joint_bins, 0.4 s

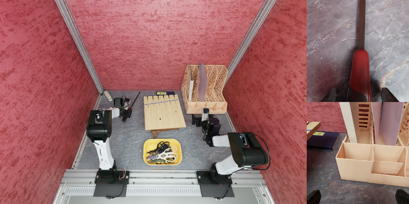R joints 2 90 20 54 -5 -2, 389 -279 112, 95 11 -29, 12 -99 2, 92. L joints 1 116 67 -8 9 14, 472 279 15, 54 -16 -83, -28 -96 0, 59. Camera -121 62 885, 63 0 -77, 0 -100 0

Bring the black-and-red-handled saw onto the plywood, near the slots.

128 128 128 128 128 128 254 128 128 129 127 128 128 0
